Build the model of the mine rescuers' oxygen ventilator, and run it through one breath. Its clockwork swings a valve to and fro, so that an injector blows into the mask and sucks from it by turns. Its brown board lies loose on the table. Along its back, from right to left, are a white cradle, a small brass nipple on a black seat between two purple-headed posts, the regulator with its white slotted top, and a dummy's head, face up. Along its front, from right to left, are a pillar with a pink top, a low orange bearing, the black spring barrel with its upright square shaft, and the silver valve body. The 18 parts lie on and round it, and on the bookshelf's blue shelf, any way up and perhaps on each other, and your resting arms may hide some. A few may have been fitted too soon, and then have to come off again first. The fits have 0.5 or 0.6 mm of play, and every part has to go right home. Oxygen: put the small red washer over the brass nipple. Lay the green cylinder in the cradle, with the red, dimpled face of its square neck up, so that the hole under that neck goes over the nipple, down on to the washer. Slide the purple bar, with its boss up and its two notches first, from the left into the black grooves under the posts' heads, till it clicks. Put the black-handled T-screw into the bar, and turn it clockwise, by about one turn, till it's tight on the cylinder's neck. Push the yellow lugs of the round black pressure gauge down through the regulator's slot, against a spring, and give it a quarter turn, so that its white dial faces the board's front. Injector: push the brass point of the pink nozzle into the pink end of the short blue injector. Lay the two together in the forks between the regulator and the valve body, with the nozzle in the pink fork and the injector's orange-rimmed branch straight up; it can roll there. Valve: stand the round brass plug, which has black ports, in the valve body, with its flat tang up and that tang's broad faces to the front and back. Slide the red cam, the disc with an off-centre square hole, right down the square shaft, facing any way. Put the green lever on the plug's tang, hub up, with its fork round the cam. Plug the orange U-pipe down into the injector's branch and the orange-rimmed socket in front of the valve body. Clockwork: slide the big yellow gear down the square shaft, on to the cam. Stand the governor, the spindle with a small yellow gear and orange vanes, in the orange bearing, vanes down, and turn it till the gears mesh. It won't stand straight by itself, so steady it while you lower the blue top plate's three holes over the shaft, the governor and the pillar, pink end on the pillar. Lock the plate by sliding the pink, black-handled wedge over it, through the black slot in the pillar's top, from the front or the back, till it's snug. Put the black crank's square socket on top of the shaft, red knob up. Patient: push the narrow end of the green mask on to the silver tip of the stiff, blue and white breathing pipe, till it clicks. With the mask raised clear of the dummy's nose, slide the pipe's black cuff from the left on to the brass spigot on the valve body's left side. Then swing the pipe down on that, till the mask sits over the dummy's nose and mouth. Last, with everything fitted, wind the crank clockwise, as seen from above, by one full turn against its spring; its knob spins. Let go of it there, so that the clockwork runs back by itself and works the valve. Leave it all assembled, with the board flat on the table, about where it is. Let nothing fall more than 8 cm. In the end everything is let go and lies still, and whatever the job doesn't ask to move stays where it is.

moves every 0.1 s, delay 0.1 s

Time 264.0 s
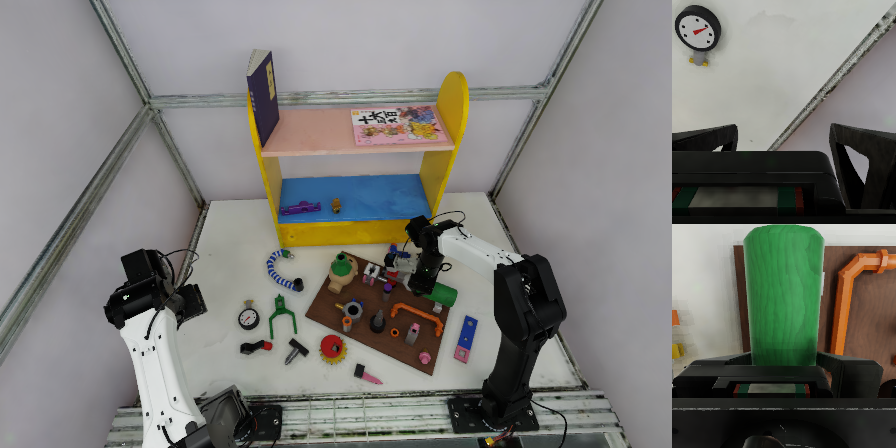C550 R558712358498600499459498409054 L407671321477591534413497450068

R502516497
R502514497
R502514496
R502514496497500499490
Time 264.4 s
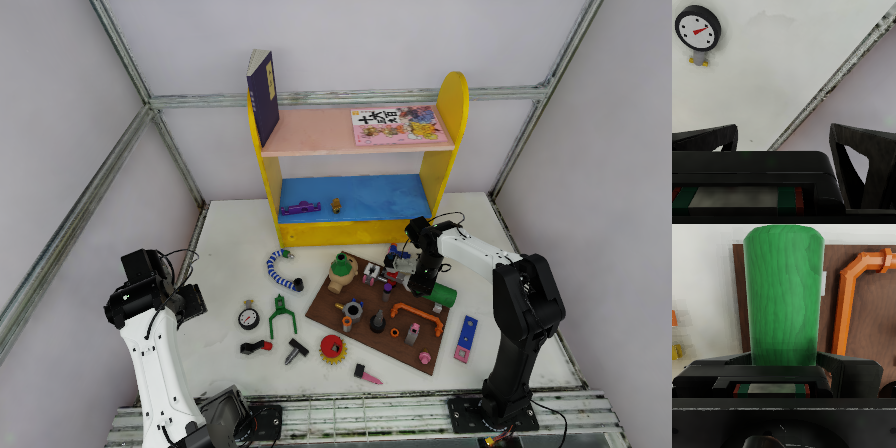C550 R558713358498600499459498409054 L407671321477591534413497450068

R502513496497500499490
R502514496497500499490
R502514496497500499490
R502514496497500499490
R502513496497500499490
R502513496497500499490
R502512496
R502509497
R502508497
